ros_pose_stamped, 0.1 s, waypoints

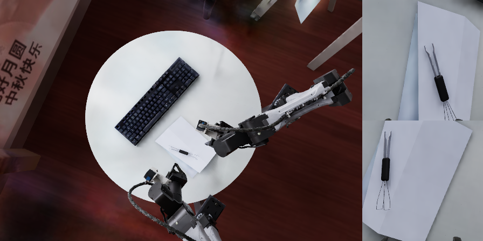R 198 14 147, 39 29 -87, 26 -94 -20, 50. L 241 202 113, 39 -46 -80, 1 -86 50, 49. Camera 272 103 1031, 6 -9 -99, -81 -58 0
right_pose: {position: {x: 0.1980, y: 0.0145, z: 0.1472}, orientation: {x: -0.961, y: -0.108, z: -0.218, w: 0.129}}
right_gripper: {position: 0.0498}
left_pose: {position: {x: 0.2412, y: 0.2020, z: 0.1126}, orientation: {x: 0.946, y: 0.056, z: 0.190, w: 0.255}}
left_gripper: {position: 0.0489}

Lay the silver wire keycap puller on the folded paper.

finished: true
